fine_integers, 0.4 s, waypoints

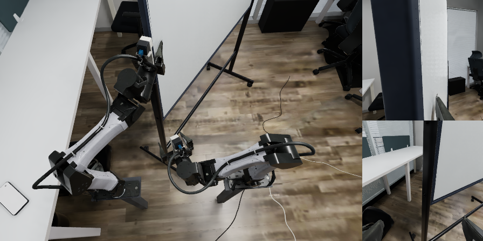R 139 45 159, 92 39 -9, 39 -92 1, 92. L 359 71 453, 90 -31 31, -31 -95 -5, 34. Camera -183 23 896, 49 -3 -87, -7 -100 0
13909,4458,15875,-20990,-4404,-19243,9180,35928,7072,45292,16997,-3276,23517,3386

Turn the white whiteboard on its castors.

13955,5040,16475,-20992,-4254,-19394,9180,31779,7824,44055,18070,-2006,24812,0
